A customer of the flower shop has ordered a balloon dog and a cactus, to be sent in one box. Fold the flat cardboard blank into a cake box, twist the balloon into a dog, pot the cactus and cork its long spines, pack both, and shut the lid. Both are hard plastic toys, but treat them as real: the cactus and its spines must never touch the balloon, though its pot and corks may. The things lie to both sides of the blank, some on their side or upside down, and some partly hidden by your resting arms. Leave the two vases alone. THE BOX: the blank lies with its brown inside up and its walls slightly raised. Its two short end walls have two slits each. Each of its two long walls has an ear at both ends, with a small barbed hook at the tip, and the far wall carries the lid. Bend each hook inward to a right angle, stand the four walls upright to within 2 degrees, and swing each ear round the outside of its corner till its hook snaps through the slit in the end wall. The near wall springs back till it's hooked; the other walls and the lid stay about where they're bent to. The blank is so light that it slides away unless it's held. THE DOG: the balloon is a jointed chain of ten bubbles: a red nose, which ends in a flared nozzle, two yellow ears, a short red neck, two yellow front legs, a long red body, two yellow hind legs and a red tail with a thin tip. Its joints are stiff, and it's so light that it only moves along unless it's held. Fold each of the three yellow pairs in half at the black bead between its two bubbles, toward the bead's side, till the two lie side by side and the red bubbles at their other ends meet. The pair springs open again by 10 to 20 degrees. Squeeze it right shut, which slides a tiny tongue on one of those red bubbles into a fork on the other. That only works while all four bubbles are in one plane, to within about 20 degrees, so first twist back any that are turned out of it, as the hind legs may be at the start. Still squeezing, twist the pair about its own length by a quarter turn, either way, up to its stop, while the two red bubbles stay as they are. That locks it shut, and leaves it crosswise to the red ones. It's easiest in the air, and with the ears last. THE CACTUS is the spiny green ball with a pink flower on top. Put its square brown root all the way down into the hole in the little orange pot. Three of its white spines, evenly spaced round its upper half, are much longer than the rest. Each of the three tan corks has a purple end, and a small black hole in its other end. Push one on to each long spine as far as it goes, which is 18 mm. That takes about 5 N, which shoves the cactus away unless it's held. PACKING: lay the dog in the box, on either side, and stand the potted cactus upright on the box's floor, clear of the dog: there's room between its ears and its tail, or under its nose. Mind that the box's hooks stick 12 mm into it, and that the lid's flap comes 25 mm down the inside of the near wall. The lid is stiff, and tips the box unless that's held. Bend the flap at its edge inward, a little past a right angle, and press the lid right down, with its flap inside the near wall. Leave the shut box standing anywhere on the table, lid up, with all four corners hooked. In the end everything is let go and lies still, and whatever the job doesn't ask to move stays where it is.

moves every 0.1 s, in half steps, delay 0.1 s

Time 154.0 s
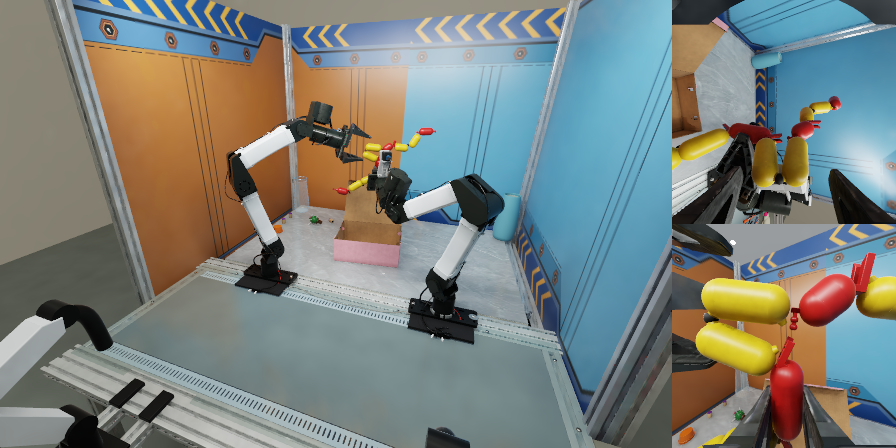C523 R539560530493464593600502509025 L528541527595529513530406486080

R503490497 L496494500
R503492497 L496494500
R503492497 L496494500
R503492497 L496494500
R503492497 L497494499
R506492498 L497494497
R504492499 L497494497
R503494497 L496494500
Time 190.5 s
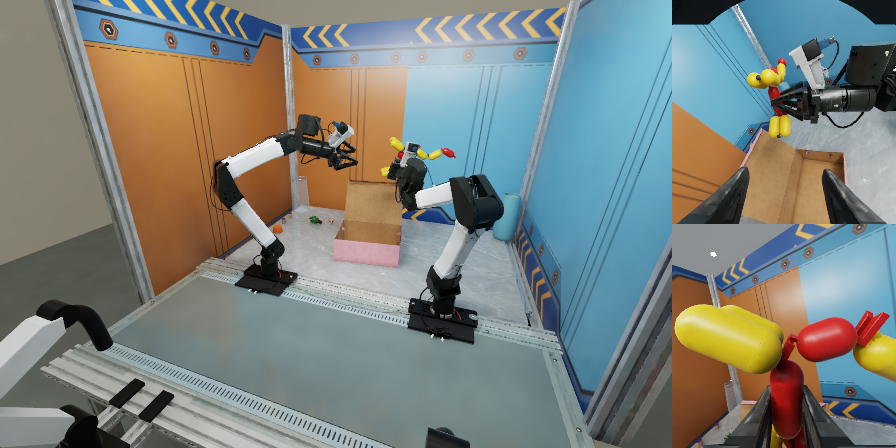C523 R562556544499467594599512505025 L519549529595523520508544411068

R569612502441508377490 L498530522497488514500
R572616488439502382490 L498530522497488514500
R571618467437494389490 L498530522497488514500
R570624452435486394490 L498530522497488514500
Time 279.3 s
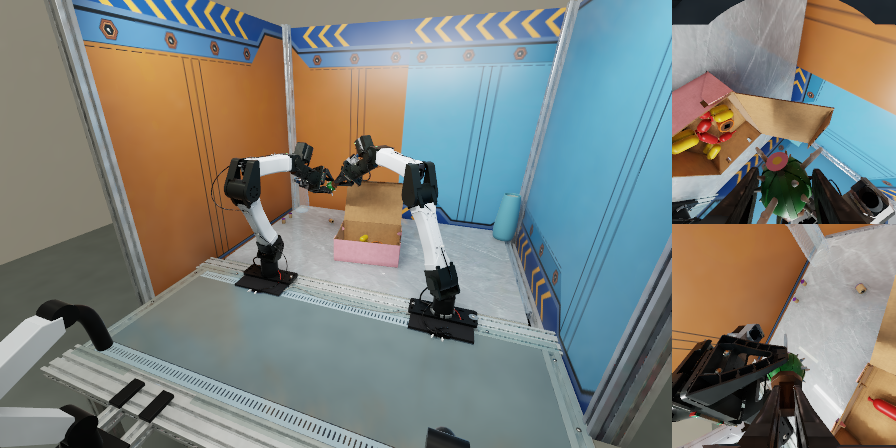C523 R502582564430555546569568525014 L497588568569553548516423562049

R500502500500500500488
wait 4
L500500500500500500524
L500500500500500500524
L500500500500500500521
hold
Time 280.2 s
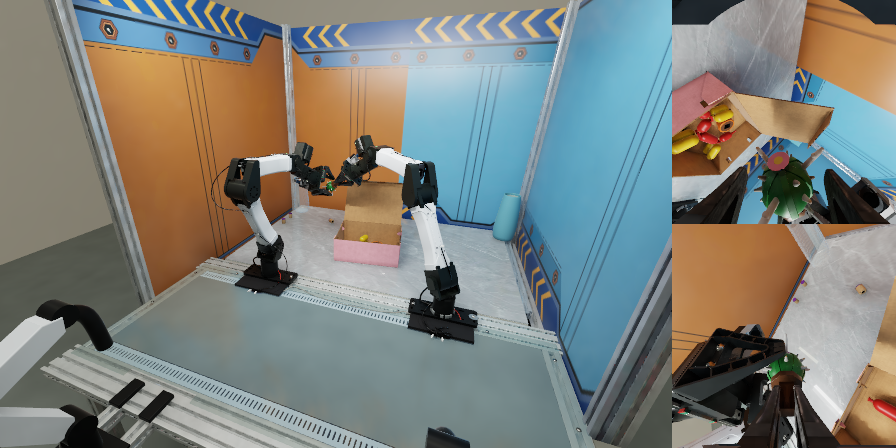C523 R502582564430555546569568525014 L497588568569553548516423562072

R501504497
R501502497
L477482483
L454466468
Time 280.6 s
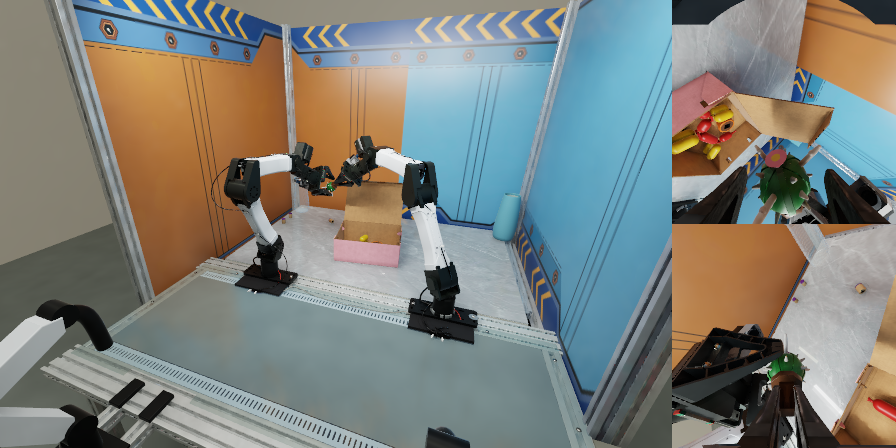C523 R502582564430555546569567525014 L497588568569554548516423562072

L436448454
L425430447
L424468486506516515473
L424520526501530532473
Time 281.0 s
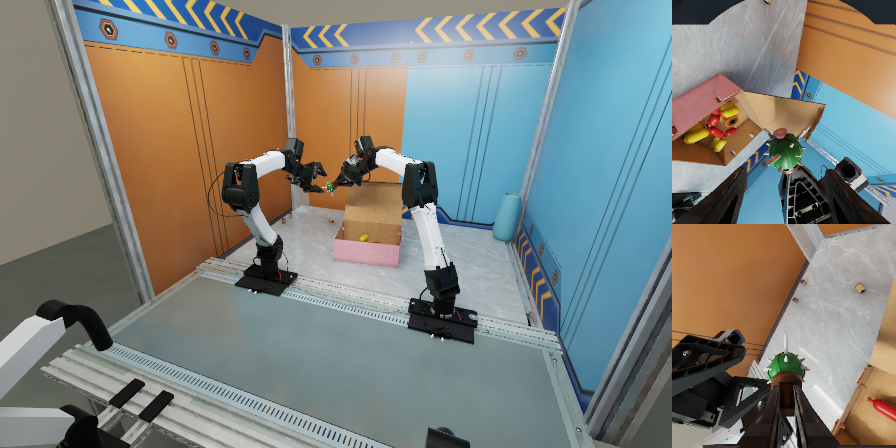C523 R502582564430555546569567525014 L488582563568553550515423562066

L426566560498540546485
L430586565498548552500
L430582558503552552500
L427560557509554552500
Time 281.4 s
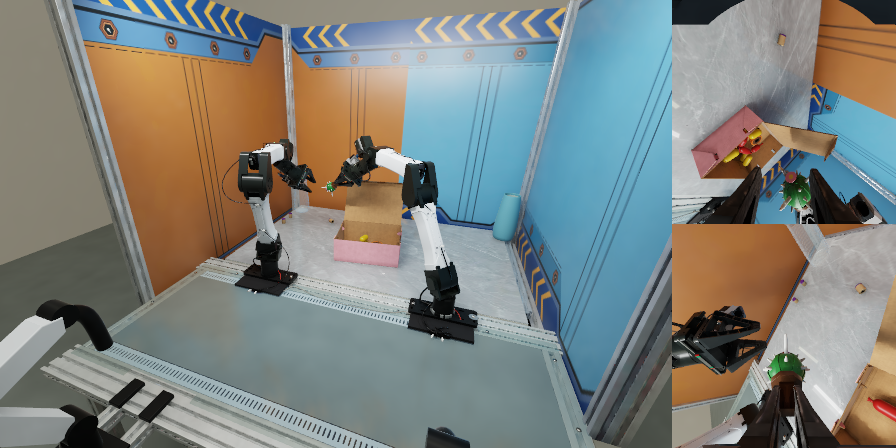C523 R502582564430555546569567525014 L475592576561569539539431561045

L423558563511552551500
L416568566508550555500
L409576566505546558500
L406574567504546561500
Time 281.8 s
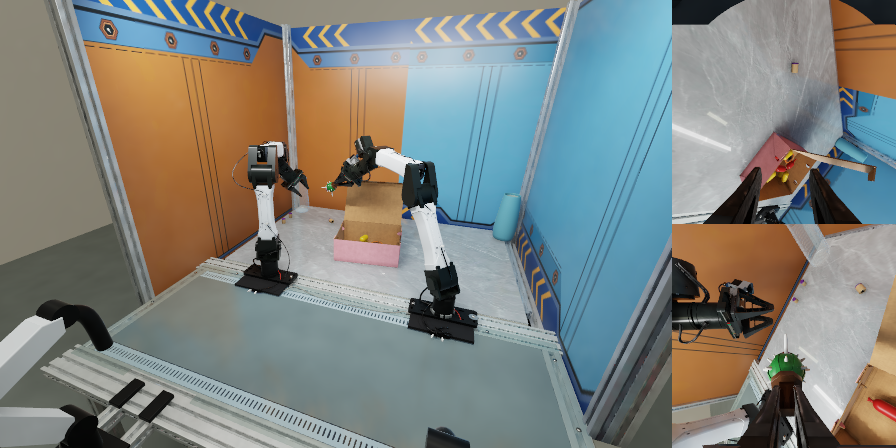C523 R502582564430555546569567525014 L464602590552580529567441545045

L404572568504544561500
L400572570502544561500
L397574568500542562500
L396574571498542563500
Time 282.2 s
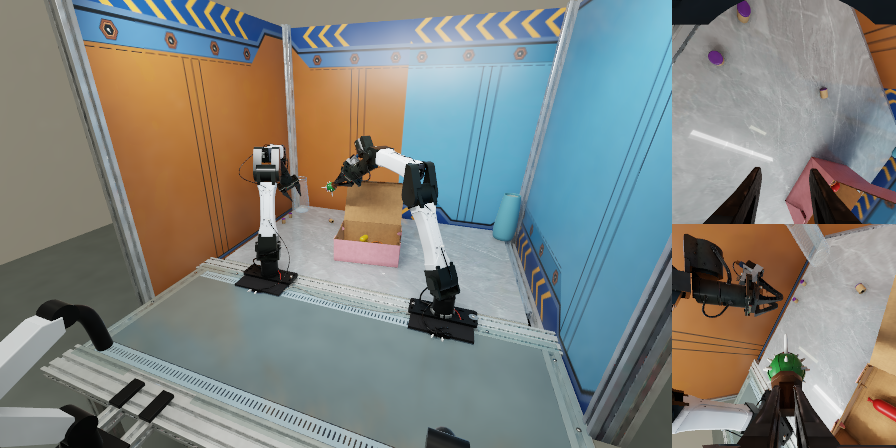C523 R502582564430555546569567525014 L452613605534591523588460526045

L395578567498540563500
L395578567497538561500
L408594550496532553500
L422606538497524544500
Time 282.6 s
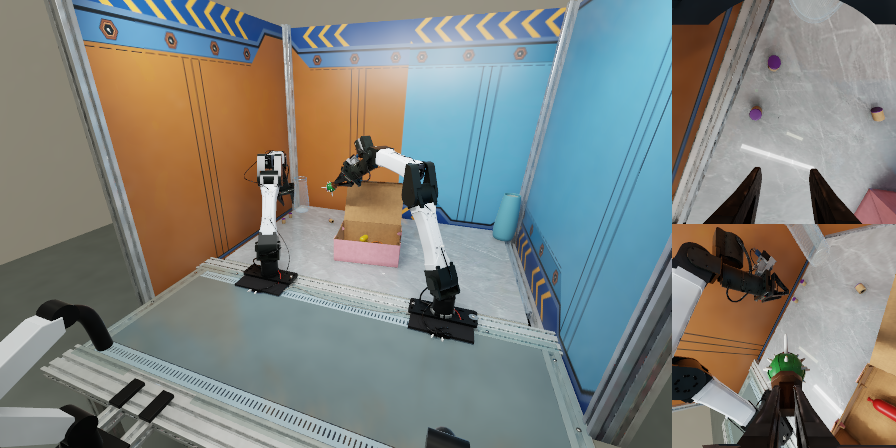C523 R502582564430555546569567525014 L440626619513597521599485507045

L444578517496514529500
L462546506497508520500
L471518502499502513500
L474508495497500510500
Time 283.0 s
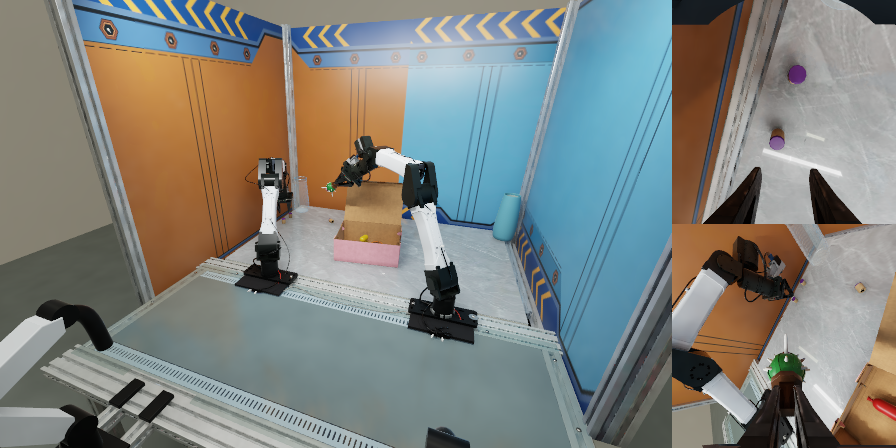C523 R502583564430555546570567525014 L434637623503598521600497497045

L479508489494498507500
L480510486493498505500
L480510486493498505500
L480510486493496505500
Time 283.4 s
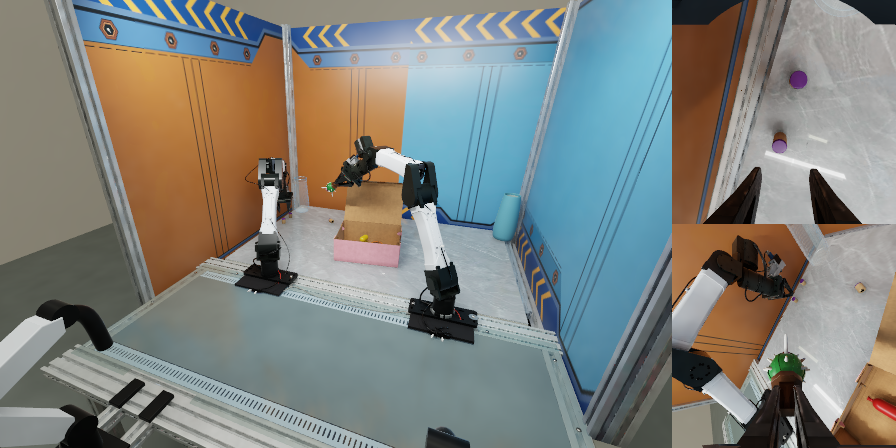C523 R502583564430555546570567525014 L434637624503598522600498496045

L482510485493496505500
L482510485491496505500
L482510485491496505500
L482510485491496505500
L482510485491496505500
L482510485491496505500
L484510487493496505500
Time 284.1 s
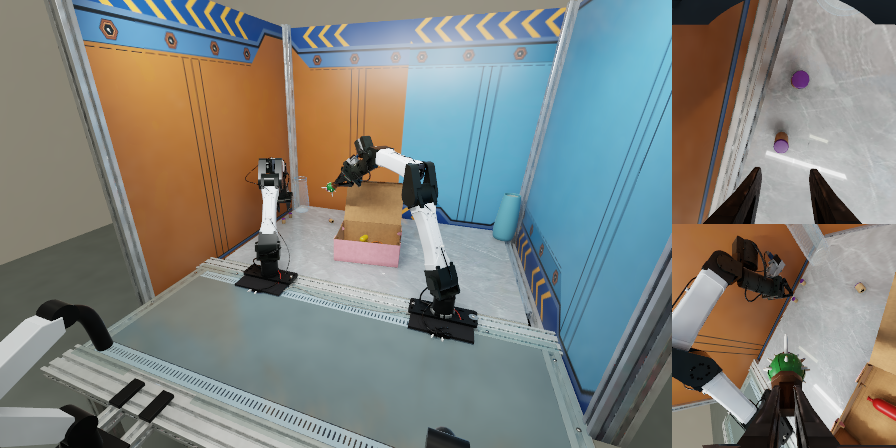C523 R502583564430555546570567525014 L433637624502598521600499496045

L488506490494498502500
L493502494
L498502494
hold
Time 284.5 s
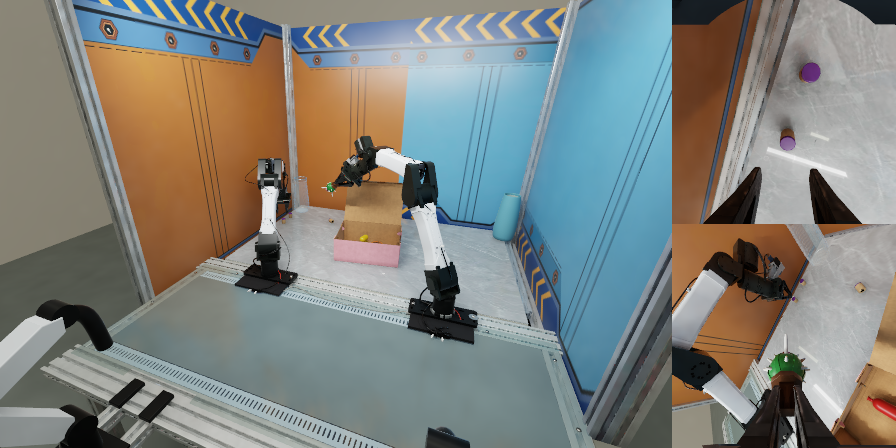C523 R502583564430555546570567525014 L432638622500598519600500498045

hold
L501522504
L503540507
L504552511
L505554509
L505538507
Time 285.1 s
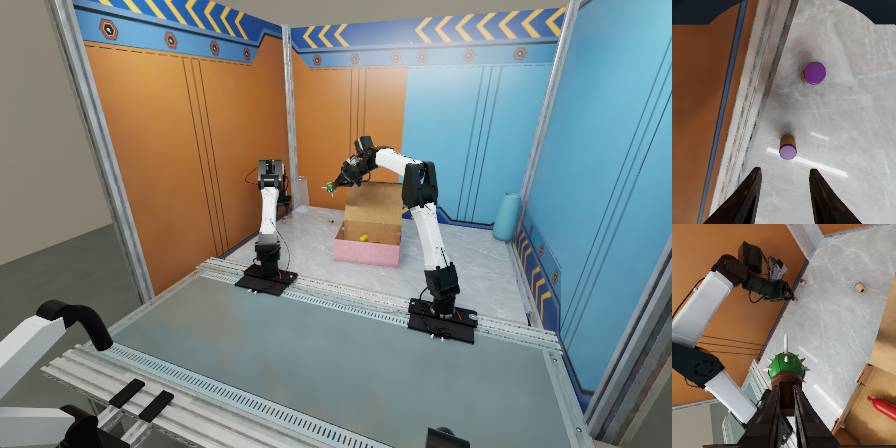C523 R502583564430555546570567525014 L431642623500598518600500498045

L505528509
L504522509
L505526507
L506530504
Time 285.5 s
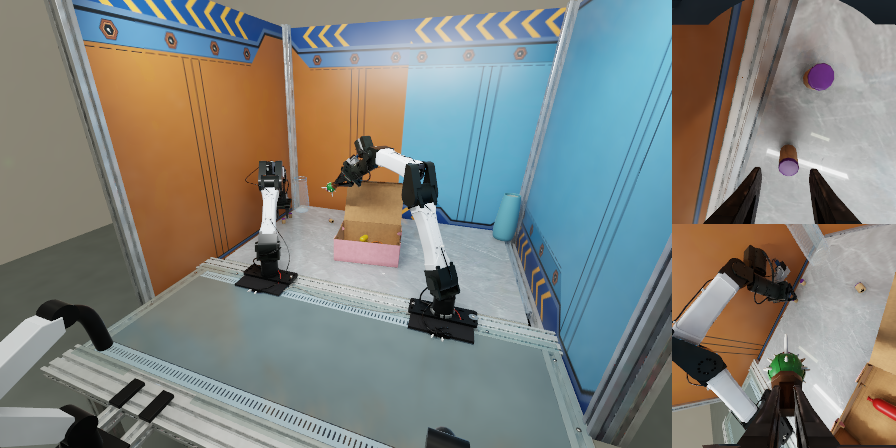C523 R502583564430555546570567525014 L431646624500598519600500498045

L506532504
L506530504
L505526502
L504520500
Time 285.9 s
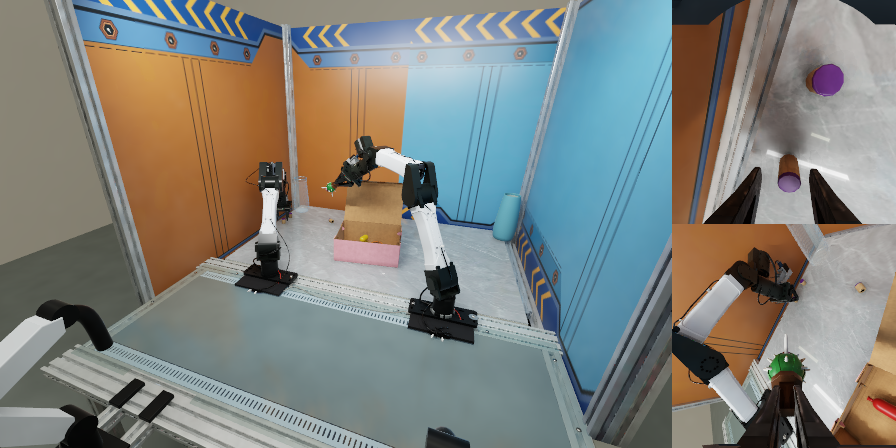C523 R502583564430555546569567525014 L431649625500598519600500498045

L504514500
L506512500
L506512498
L506512498
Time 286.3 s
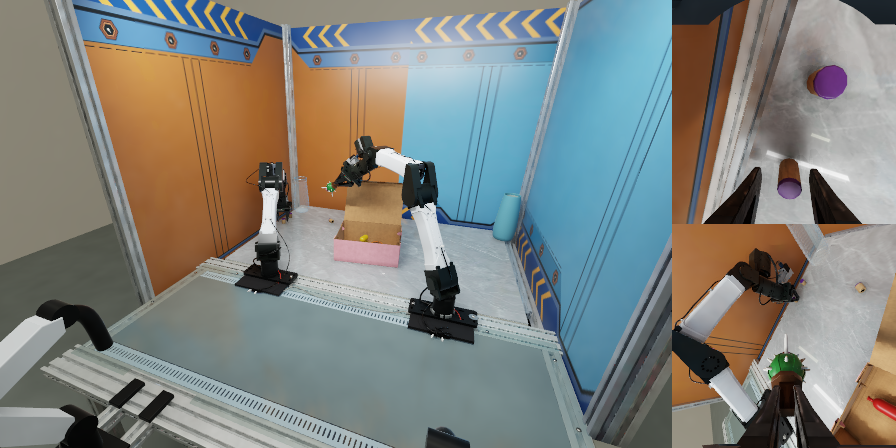C523 R502583564430555546569568525014 L431650625500598519600500498045

L506512498
L506510498
L506510498
L506510498
L506510498
L506510498
L503510497
L503510497
L503510497
L503508497
L503508497
L503506497
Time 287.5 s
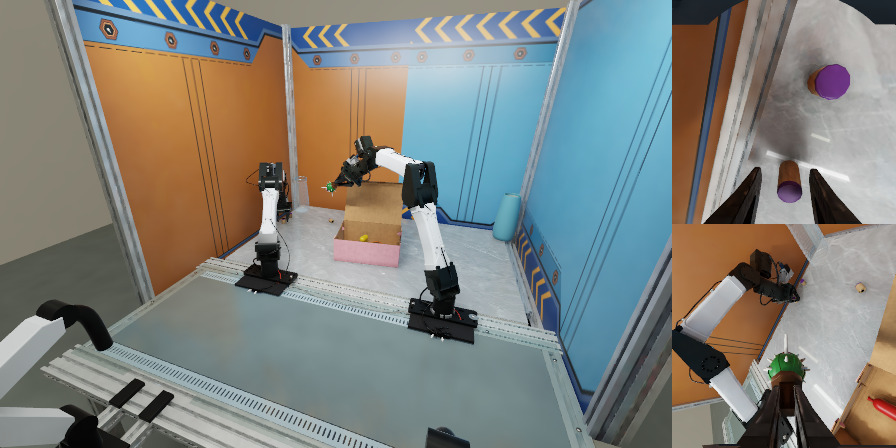C523 R502582564430555546569568525014 L431651625500598519600500498045

L504504499
L502504499
hold
L502504499
L502504499
L502504499
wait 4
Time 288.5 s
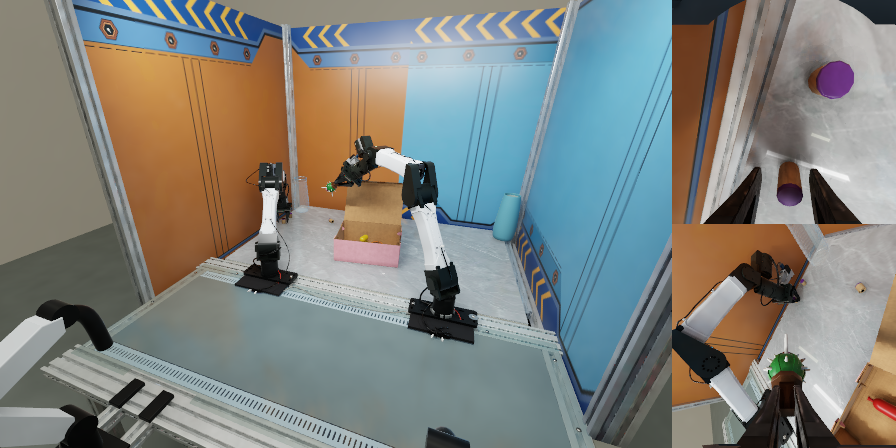C523 R502582564430555546569568525014 L431651625500598519600500498045

hold
hold
L500498500500498500460
L500498500500498500460
L502500499500500500479
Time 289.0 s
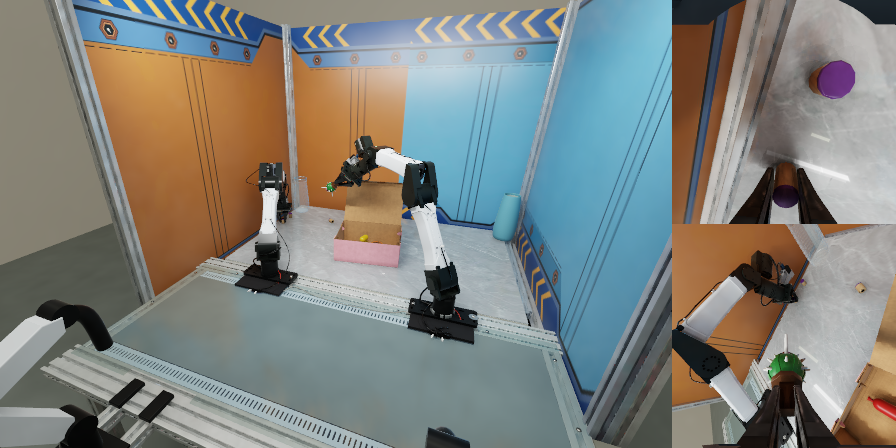C523 R502582564430555546569568525014 L431651625500598519600500498022

L502500499500500500483
L502500499500500500483
L500498500500500500483
R498504494499502520490 L502450499504500500490
R498506488500504540490 L502402499509500501490
R496508484498506558490 L511360485511498496490
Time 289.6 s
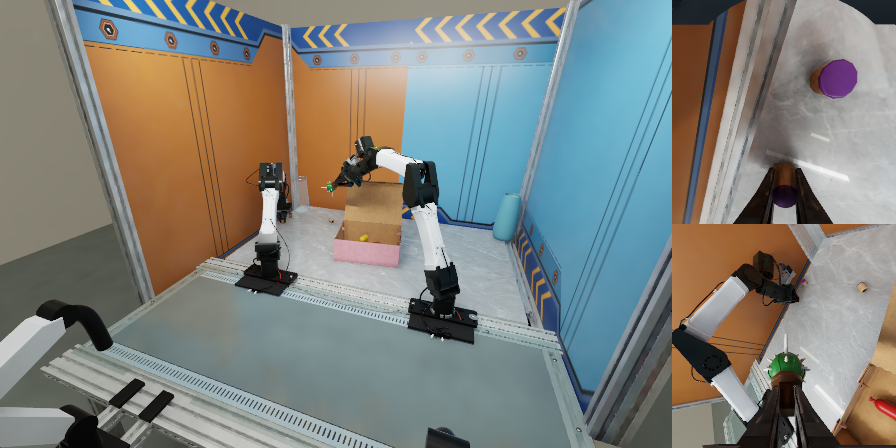C523 R502583562428553545567570524014 L431651624500598518600500498018

R493494498503510570490 L519322476518494491490
R491480510507512576490 L537308452518490480490
R491476510510512577490 L556310432517486470490
R493472505511510579490 L573340409511482460490
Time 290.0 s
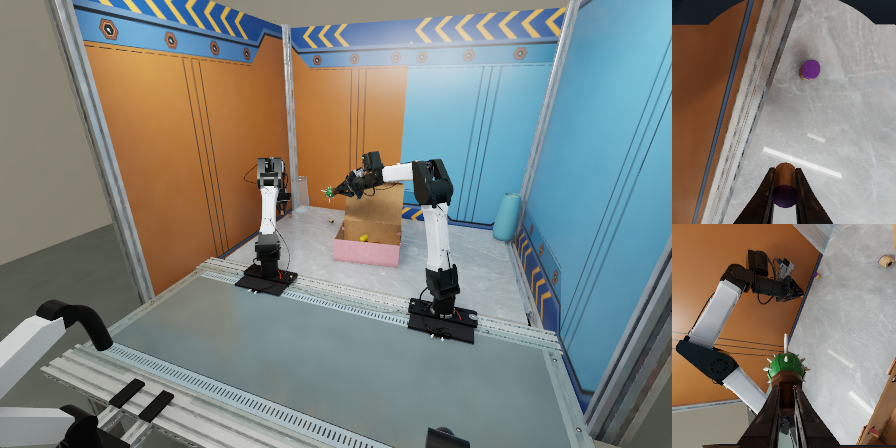C523 R503589558419534547546587517014 L433634621503598522600497502018

R496464501511510579490 L581372391502482454490
R499458503510508560490 L586388387499480451490
R501456504511506541490 L587388390500480449490
R500468506509504524490 L589382390502478448490
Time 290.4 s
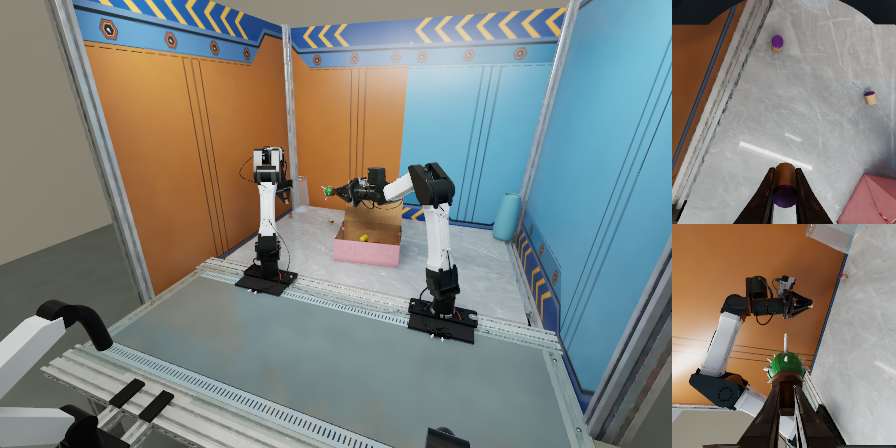C523 R502589557415510552521597516014 L441618608516596523598482511018

R502494506505504513490 L589378390504478447490
R502514506500504506490 L588378388504480447490
R505524507 L588382388501480446490
R505528507 L588384388501480446490
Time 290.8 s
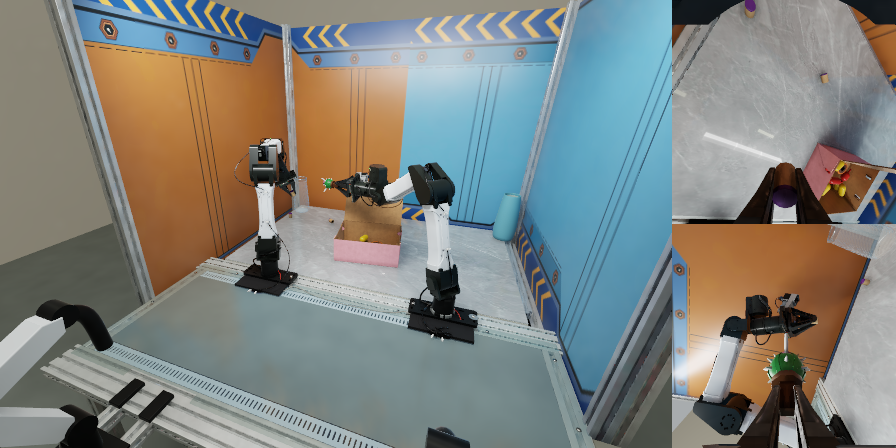C523 R502582557415498552511597522014 L453602590534590528588459523018

R505530507496504501490 L588386386499480445490
R502530506494504500490 L585388385499480445490
R502532506494504500490 L583388386499480445490
R503532507494504500490 L583390386497480446490
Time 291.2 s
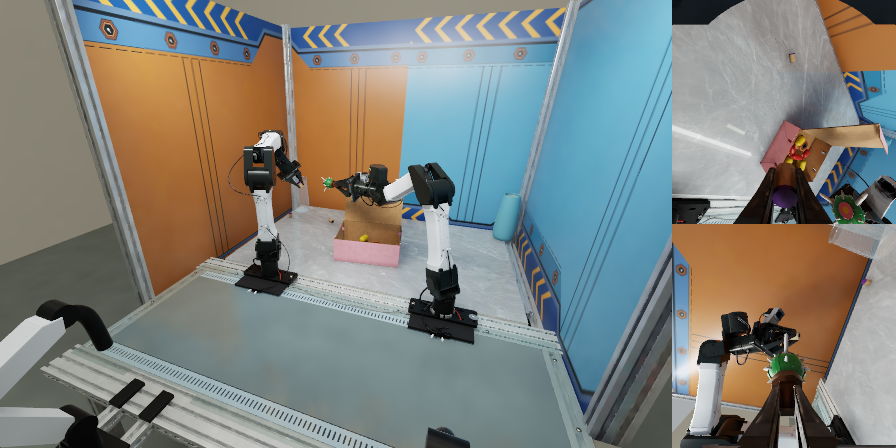C523 R502582557415498552511597522014 L464587574550580533574441533018

R503532507496504500490 L581388386497480446490
R503532507 L572428424497486458490
R503532507 L559468463498492471490
R503532507 L551500498499494481490
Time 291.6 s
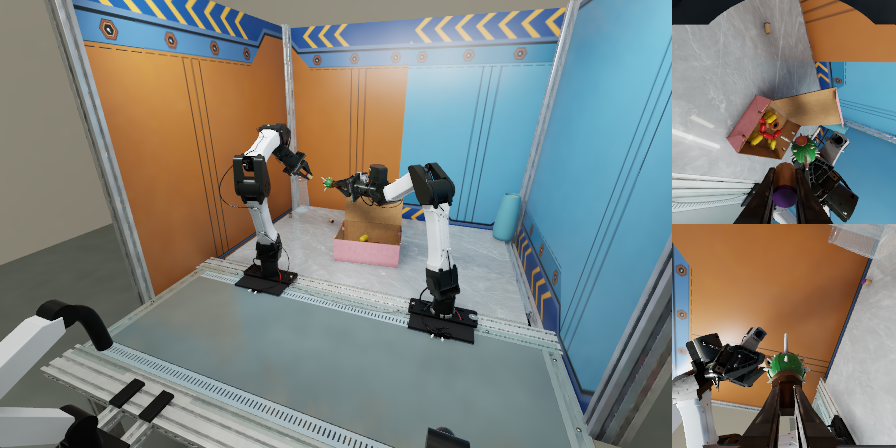C523 R502582557415498552511597522014 L476575558561570537558428539018

R503532507 L547510517502496489490
R503530507 L532494516509496490490
R501524508 L514478514514496493490
R498520507 L504472511514498493490
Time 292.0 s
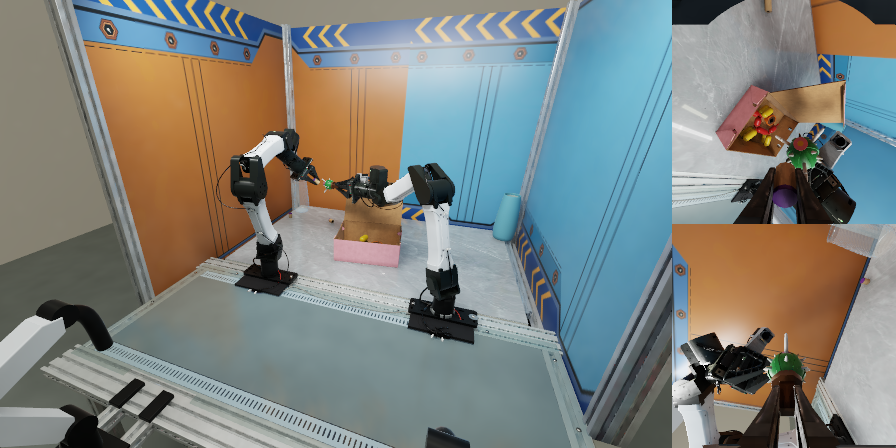C523 R503583557415498552511597521014 L482580558564569534554429544018

R498518507 L502474506513500495490
R501518508 L503476501511502496490
R501520508 L504476500511502496490
R499520509 L504476500511502496490
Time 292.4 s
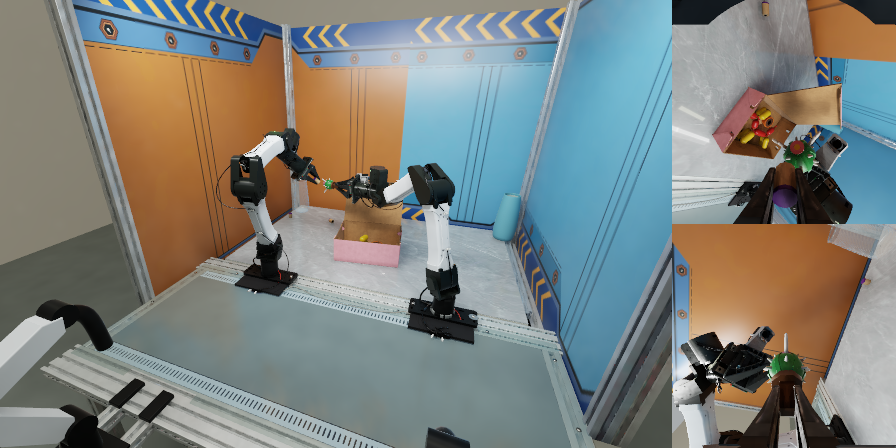C523 R503583557415497552510597522014 L482579559564569535553428544018

R498520507 L503476501511502496490
R498520507 L503476501511502496490
R499520509 L503476501511502496490
R501520508 L504476500511502496490
R501520508 L503476501511502496490
R498520507 L503476501511502496490
R498520507 L503476501511502496490
R498520507 L504476500511502496490
R498520507 L504476500511502496490
R498520507 L502476499511502496490
R500518506 L502478499511502496490
R502512506 L501478497509502496490
R501504502 L501478497509502496490
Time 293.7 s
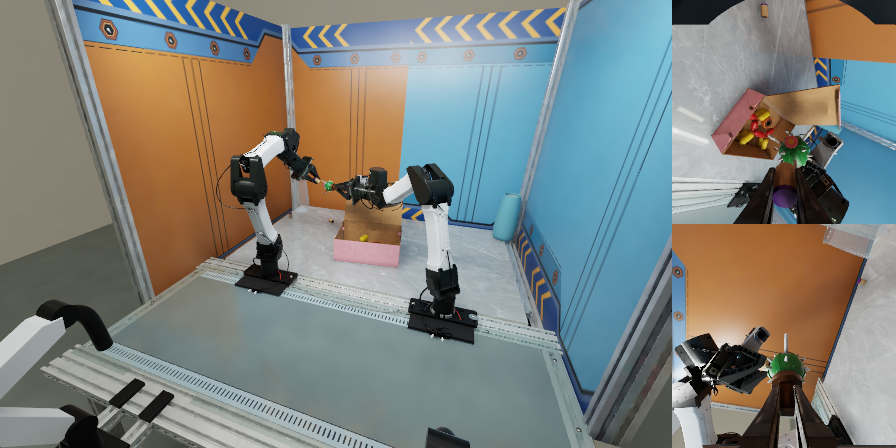C523 R503585558415499553511597520014 L482579560564568536553427543018

L501480497509502496490
L501480497509502496490
L503478497509502496490
L503480497509502496490
L501480497509502496490
L501480497509502496490
L501480497509502496490
L503480497509502496490
L501480497509502496490
L501480497509502496490
L501480497509502496490
L503480497509502496490
L501480497509502496490
L500480496509502496490
L500482496507502497490
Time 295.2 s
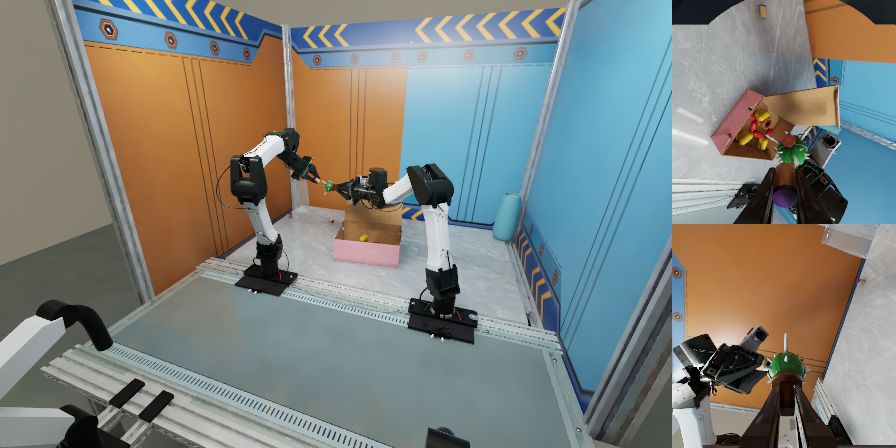C523 R503586558415499553511597520014 L482579560564568537553427543018

L502482495507502497490
L502482495507502497490
L500482496507502497490
L500482496507502497490
L500482496507502497490
L500482496507502497490
L500482496507502497490
L500482496507502497490
L502482495507502497490
L502482495507502497490
L502484495507502497490
L501484497507502497490
L501486497506502498490
L502488499
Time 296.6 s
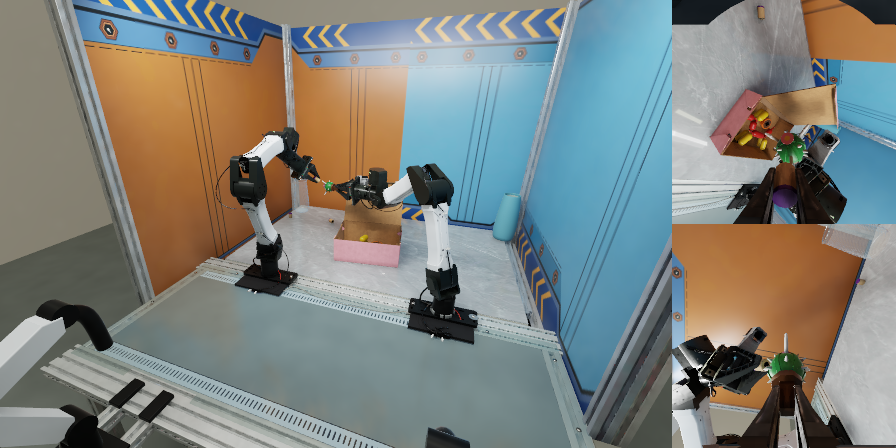C523 R503586558415499553511597520014 L482578560564567537553426542018

L501488497505502496490
L501488497506502498490
L503488497506502498490
L503488497506502498490
L501488497
L501488497
L501488497
L501488497
L501488497
L502488499
L502488499
L501488497
L501488497
L501488497
L501488497
L501488497
L502490499
L502492499
L501496502
hold
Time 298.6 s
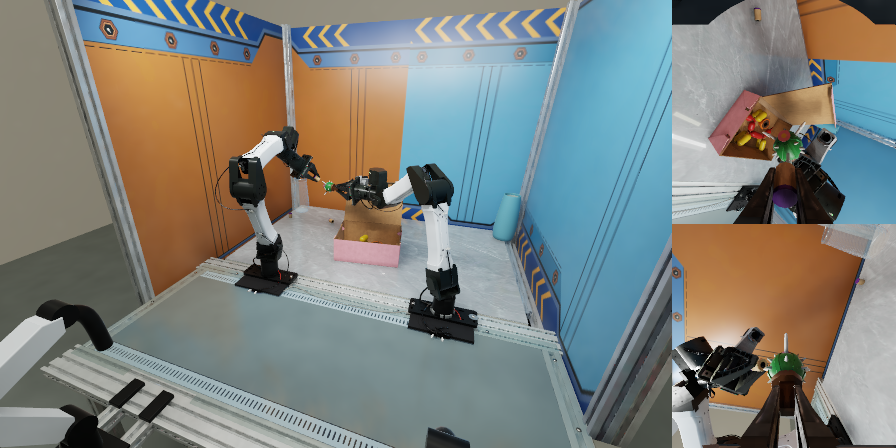C523 R503586558415499553511597520014 L482577560564566539552425540018

hold
L507496497499502498490
L512496493499504496490
L516496492499504496490
L512496493
L509498496
L504498499
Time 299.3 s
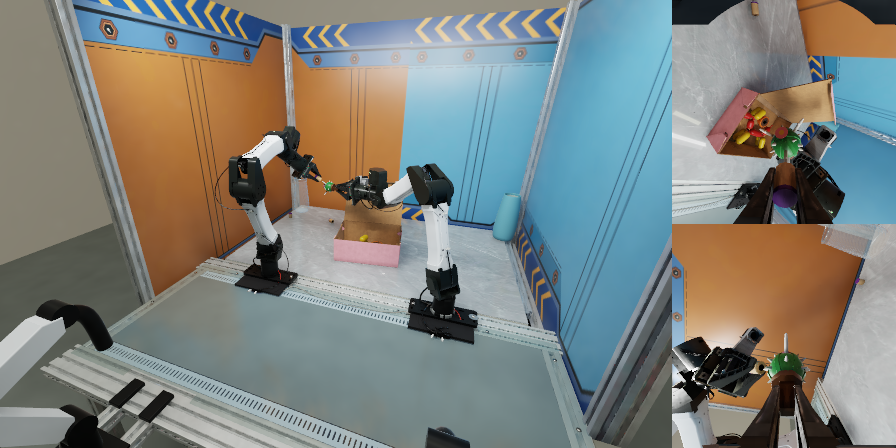C523 R503586558415499553511597520014 L484577559566566537552425540018

L504498499
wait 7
L503502497499502498490
L505506496497504499490
L507510497
L510512498
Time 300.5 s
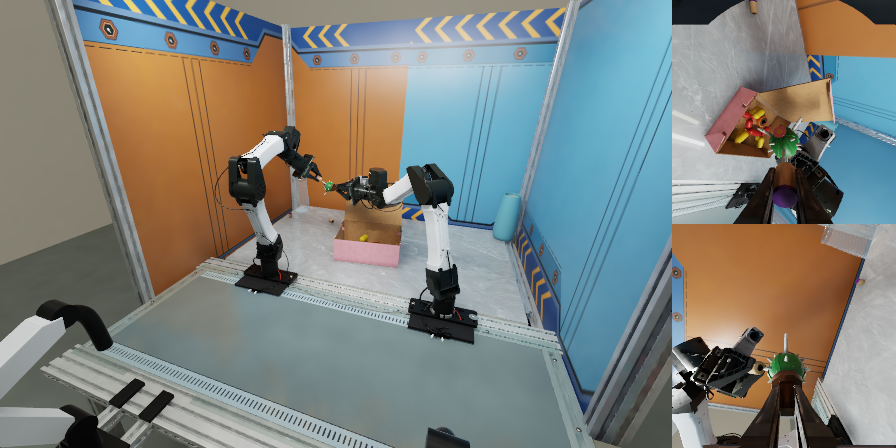C523 R503586558415499553511597520014 L485576559566565537552424540018

L511514500
L510516503
L508518504
L508518505
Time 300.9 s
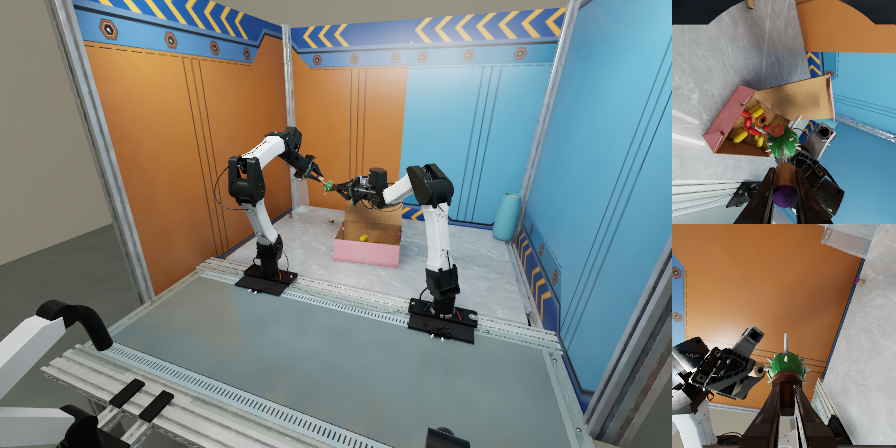C523 R503586558415499553511597520014 L486577558567564536552424539018

L510522505
L513524506
R492482490505494502490 L512528504
R482468479510490505490 L513530500492500501490
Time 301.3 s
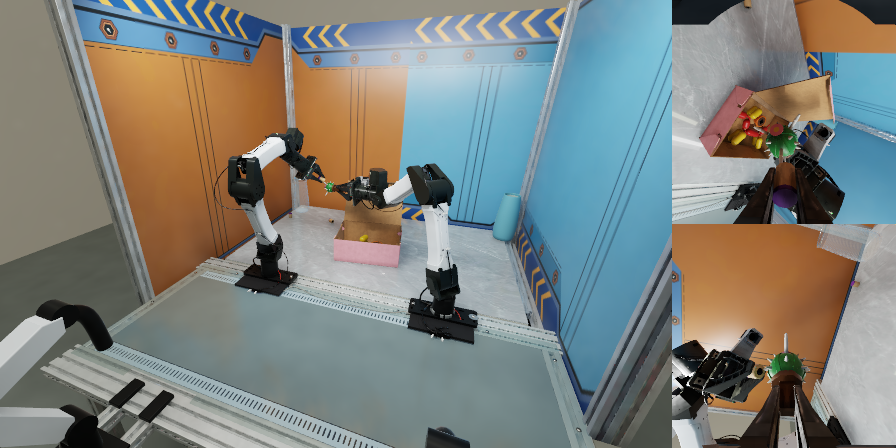C523 R504587559416501555512598518014 L488578559567564537552423538018

R474452469515486507490 L513534495490502502490
R467438459521482509490 L515536494488504502490
R460424451524478512490 L519542493486506503490
R455410442528474513490 L520546490484508502490
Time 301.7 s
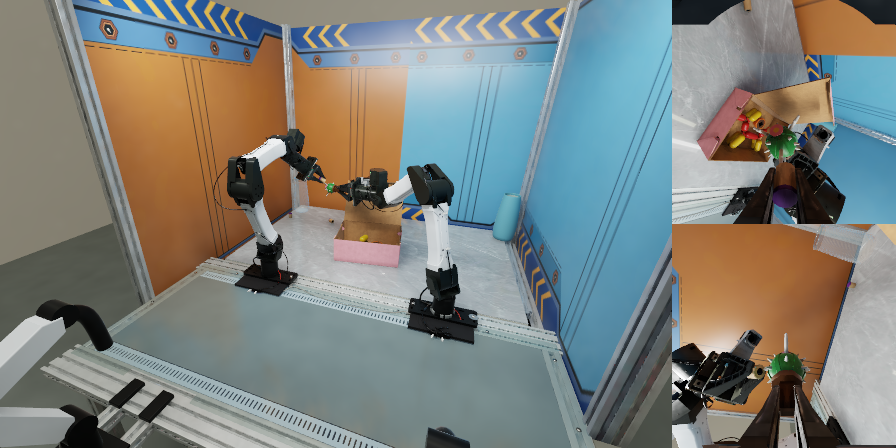C523 R504587559417502556513598517014 L488579560567564539551423538018

R455410442528472513490 L519544489482508503490
R454410440529472515490 L519542489482508503490
R454408440531472514490 L518540487484508502490
R454406440531472514490 L518540487484510502490
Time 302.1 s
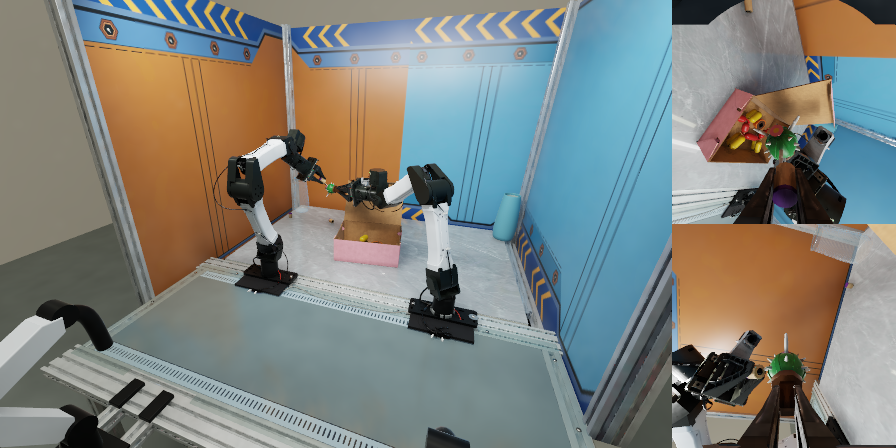C523 R504588560417503556514598516014 L488579560566564539551423539018

R462422450526476512490 L517534487485508501490
R467434459523480511490 L515530490487508500490
R472444466519482510490 L514528491488508502490
R472444466519482510490 L514528491488508502490
R476452471516484509490 L514524491490506502490
R478458474515486507490 L512522491490506502490
R481462477514488508490 L512522491492506501490
R482468481513488506490 L510520492492506501490
R485472482510490505490 L510518492492506501490
R486476486510492505490 L510516492494506500490
R489480489508492504490 L508516493494506500490
R489482489508492504490 L508516493494506500490
R489482489508492504490 L508516493494506500490
R489482489508492504490 L508516493494506500490
R489482489508492504490 L508516493494506500490
R489482489508492504490 L508516493494504500490
R489480489508492504490 L508514493494504500490
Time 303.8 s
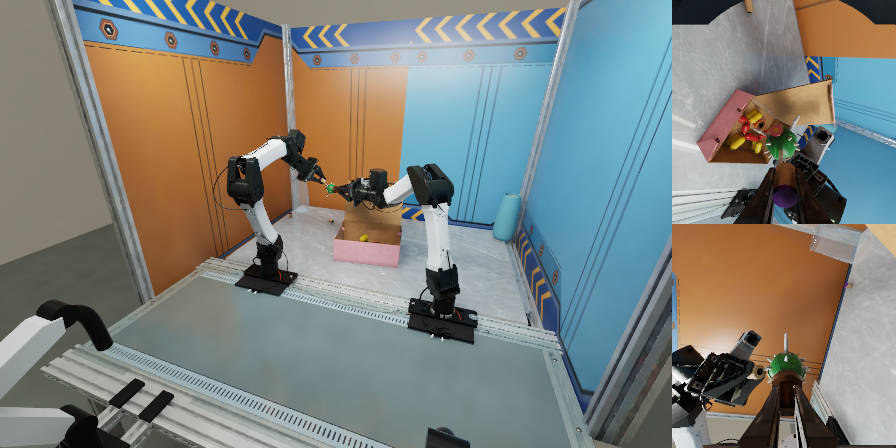C523 R504588560417503556514598515014 L488580560566564539551423539018

R489478489508494505490 L508510493494504500490
R489476489510494505490 L507508495496504500490
R489476489510494505490 L507508495496504500490
R489476489508494505490 L507508495496504500490
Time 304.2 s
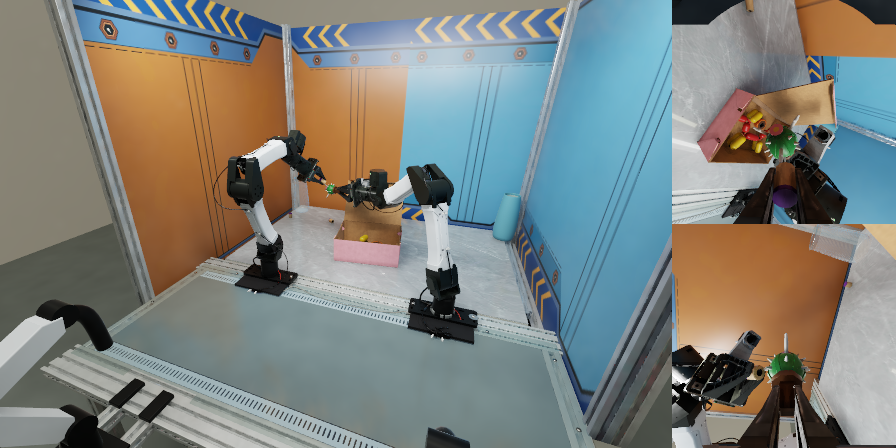C523 R504589560417503556514598515014 L489580560566564539551424539018

R489476489508494505490 L507508495496504500490
R489476489508494505490 L507508495496504500490
R489476489508494505490 L507508495496504500490
R489476489508494505490 L507508495496504500490
R489474487508494505490 L505508496
R496484495 L493504505
R504494500 L486500509501492504490
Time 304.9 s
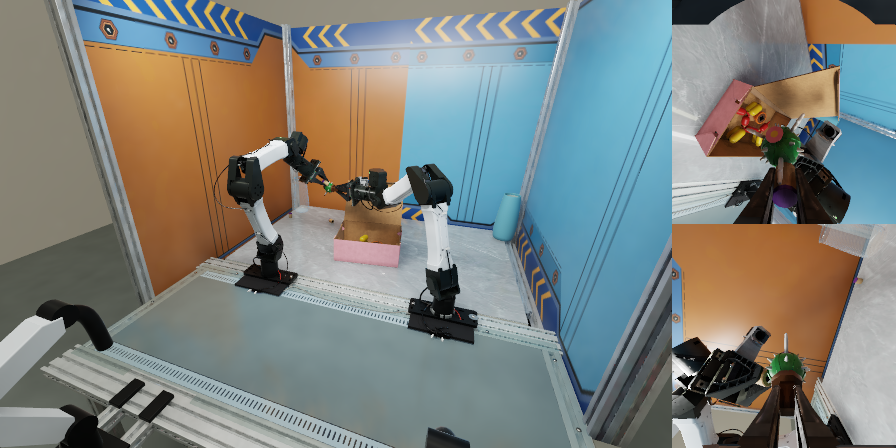C523 R502587558415500553511598519014 L491581558569564533552424539018

R504492500 L485500510501492504490
R504492500 L473490508501492504490
R504492500 L463482503501492504490
R504492500 L455472500501494504490
R505494502 L449464500505492507490
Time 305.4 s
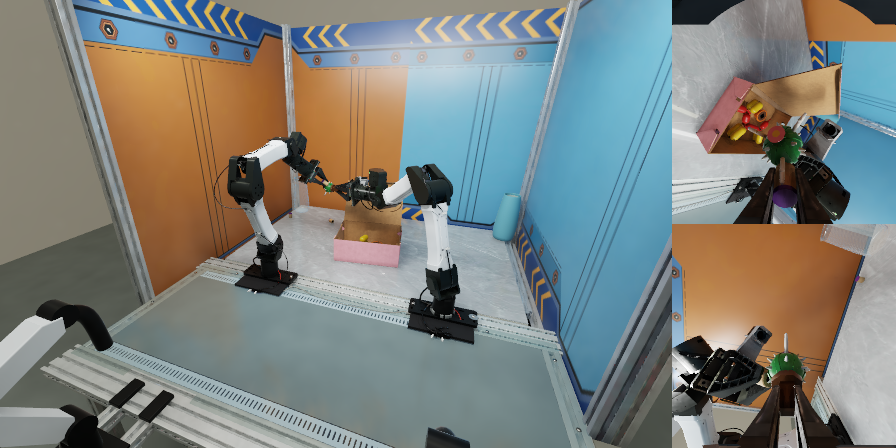C523 R502586558415499552510598519014 L491581557571564531552424540018

R511500507 L444460504507490508490
R512504508497506497490 L440462505510488509490
R512506508497506497490 L451472506508488510490
R512508508497506497490 L462482508508488510490
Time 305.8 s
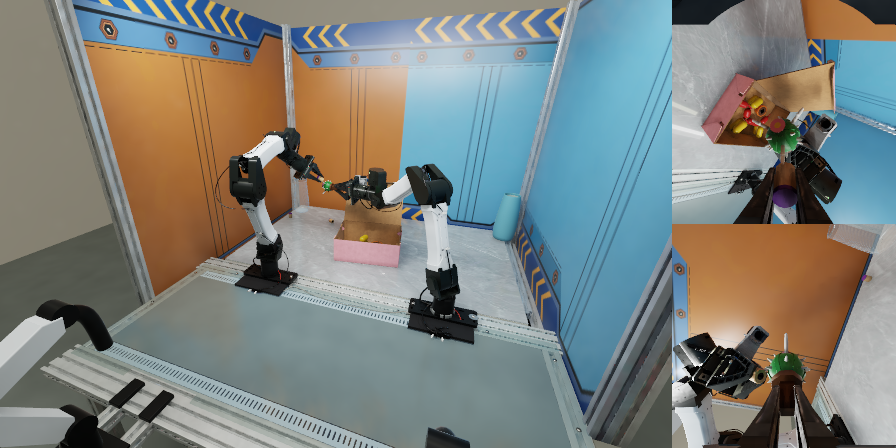C523 R501585557414497551509597521014 L486576556571563530551424540018

R512508508495506498490 L472488511508490510490
R512512510494506496490 L476488511507490508490
R512512508494506496490 L477486513509490507490
R512512508494506496490 L477486513509488507490
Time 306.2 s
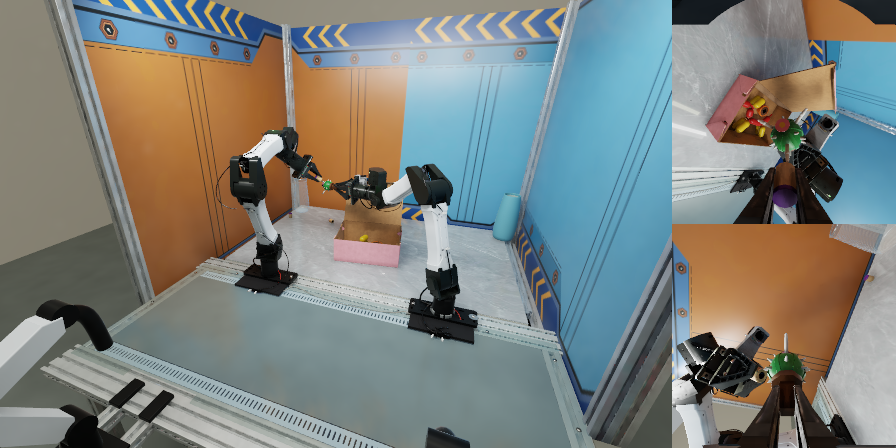C523 R501584557414496551509597522014 L485576555571564530552424540018

R512512508494506496490 L477486513509488507490
R512512508494506496490 L477486513509488507490
R512512508494506496490 L477486513509488507490
R509512507494506496490 L477486513509488507490
R509512507494506496490 L477486513509488507490
R509510507495506498490 L479486512508490505490
R508508505497506497490 L484488508506492504490
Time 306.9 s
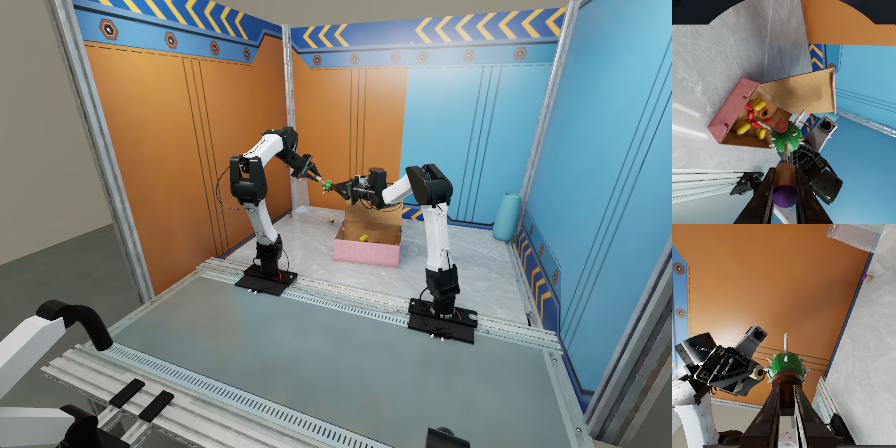C523 R501585557414497551509597521014 L483576556569565532552424540018

R508508505497506497490 L490494502503496503490
R508506505497506497490 L494496500
R508508505497506497490 L496496500
R508508505497506497490 L496494500
